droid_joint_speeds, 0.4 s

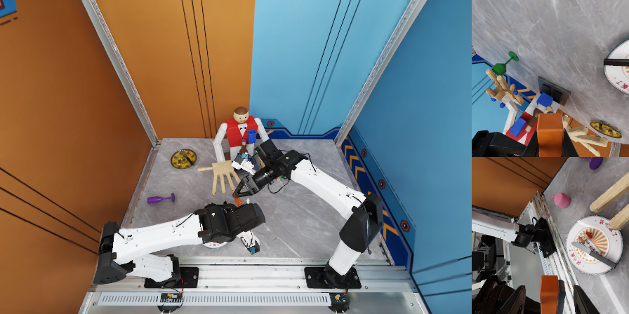R joints 39 100 95 -55 -52 6, 229 54 258, -27 80 -54, 61 -29 -74, 46. L joints -74 74 69 -54 -30 91, 171 31 221, 60 -27 -75, -23 84 -49, 18. Camera -123 55 885, 64 1 -77, 0 -100 -1

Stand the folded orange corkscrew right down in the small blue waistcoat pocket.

[0.02, 0.00, -0.02, 0.04, 0.01, 0.03, 0.51, 0.00, 0.00, 0.00, 0.00, 0.00, 0.00, 1.00]
